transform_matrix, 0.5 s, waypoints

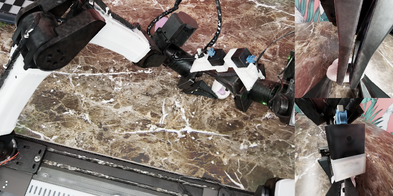R 283 -164 65, 38 81 -44, 92 -40 5, 5. L 288 -163 12, -16 -89 -43, -98 18 1, 57. Camera -94 -70 700, 40 10 -91, 23 -97 0
right matrix: 0.135 0.916 0.377 0.283 0.427 -0.397 0.813 -0.164 0.894 0.051 -0.445 0.065; gripper: 0.005
left matrix: -0.069 -0.984 -0.163 0.288 -0.428 0.177 -0.886 -0.163 0.901 0.009 -0.434 0.012; gripper: 0.057

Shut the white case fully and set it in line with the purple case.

right matrix: 0.157 0.911 0.382 0.285 0.426 -0.412 0.806 -0.169 0.891 0.036 -0.452 0.059
left matrix: -0.069 -0.984 -0.165 0.288 -0.428 0.179 -0.886 -0.163 0.901 0.009 -0.433 0.012; gripper: 0.053
